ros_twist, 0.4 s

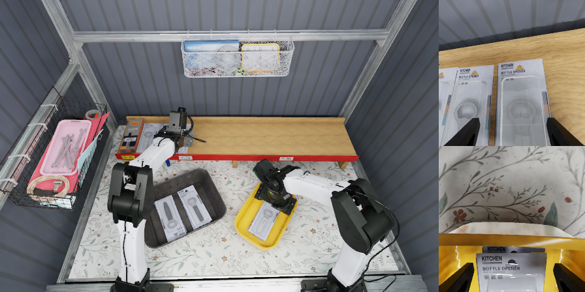R 298 -158 32, 16 -12 -98, -55 -84 1, 87. L 572 216 126, 72 10 -69, -5 -98 -20, 76. Camera -107 54 902, 62 -1 -78, -2 -100 -1

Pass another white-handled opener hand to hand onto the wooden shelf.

right_twist: {linear: {x: 0.002, y: 0.001, z: 0.002}, angular: {x: 0.02, y: -0.02, z: 0.00}}
right_gripper: {position: 0.086}
left_twist: {linear: {x: 0.000, y: 0.001, z: 0.000}, angular: {x: 0.00, y: 0.00, z: 0.00}}
left_gripper: {position: 0.076}
